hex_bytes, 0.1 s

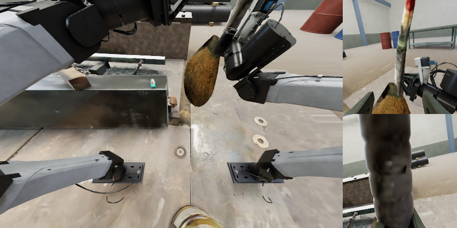R 208 98 435, 12 -26 96, 98 21 -6, 26. L 21 2 333, 89 -14 44, 45 9 -89, 63. Camera 602, 0 80 60, 100 0 0

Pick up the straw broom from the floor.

8197C37B383E7E67D2FFF8088228597EA8287FA537
